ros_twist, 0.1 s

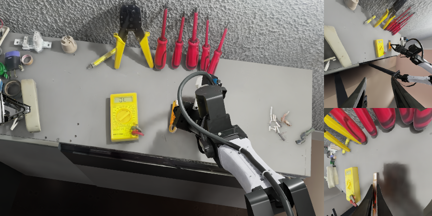R 413 -33 35, 42 54 -73, 4 -81 -58, 7. L 292 304 194, 37 -65 -67, 6 -70 71, 50. Camera 76 -56 1023, 32 6 -94, 19 -98 0

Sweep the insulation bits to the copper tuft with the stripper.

right_twist: {linear: {x: 0.004, y: 0.004, z: 0.003}, angular: {x: 0.01, y: -0.04, z: -0.03}}
right_gripper: {position: 0.000}
left_twist: {linear: {x: 0.000, y: 0.000, z: 0.000}, angular: {x: 0.00, y: 0.00, z: 0.00}}
left_gripper: {position: 0.050}
